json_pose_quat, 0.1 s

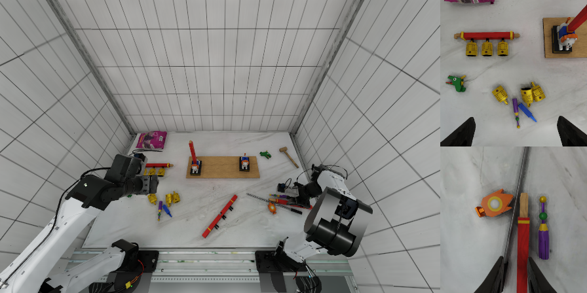R 230 -386 59, 4 35 -94, 98 -20 -3, 26. L 245 244 215, 53 0 -85, 0 -100 -1, 92. Camera -47 -62 794, 64 1 -77, 0 -100 -1
{"right": {"position": [0.230, -0.386, 0.059], "rotation": [0.124, -0.764, -0.621, -0.127], "gripper": 0.026}, "left": {"position": [0.245, 0.244, 0.215], "rotation": [0.002, -0.961, 0.002, -0.277], "gripper": 0.092}}

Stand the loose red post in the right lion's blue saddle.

{"right": {"position": [0.237, -0.385, 0.049], "rotation": [0.108, -0.763, -0.624, -0.132], "gripper": 0.025}, "left": {"rotation": [0.003, -0.961, 0.002, -0.276]}}
